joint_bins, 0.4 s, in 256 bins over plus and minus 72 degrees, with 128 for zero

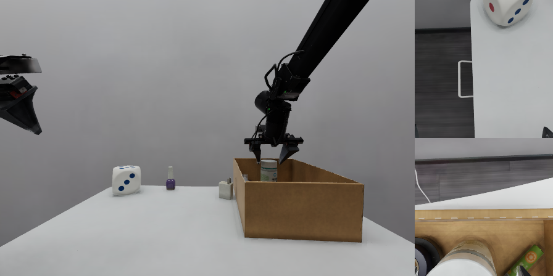R joints 15 123 89 -26 10 15, 514 -206 102, 50 -4 -86, -7 -100 1, 61. L joints 18 45 34 -33 16 15, 258 333 205, 70 -6 -71, -8 -100 0, 78. Camera -37 -12 194, 100 1 -3, 1 -100 -1

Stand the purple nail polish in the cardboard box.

136 125 138 118 128 126 189 128 128 128 128 128 128 243
